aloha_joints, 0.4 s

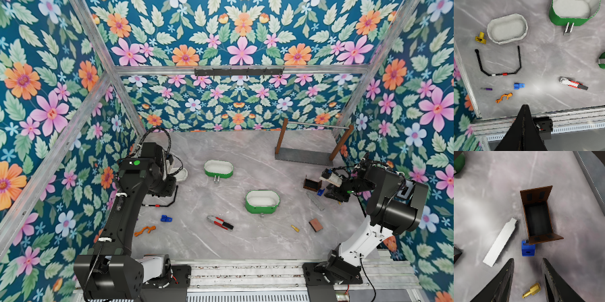R joints -30 106 63 -46 -31 -88, 318 -390 43, 26 43 -87, 85 -53 -1, 43. L joints 0 73 73 -75 3 9, 252 294 205, 25 -5 -97, -17 -99 0, 0. Camera -114 71 888, 63 0 -78, -2 -100 -1
[-0.005, 1.276, 1.266, -1.301, 0.049, 0.150, 0.00, -0.526, 1.842, 1.104, -0.810, -0.546, -1.529, 0.46]

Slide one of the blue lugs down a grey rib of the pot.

[-0.005, 1.276, 1.266, -1.301, 0.049, 0.150, 0.00, -0.489, 1.868, 1.048, -0.692, -0.547, -1.475, 0.45]
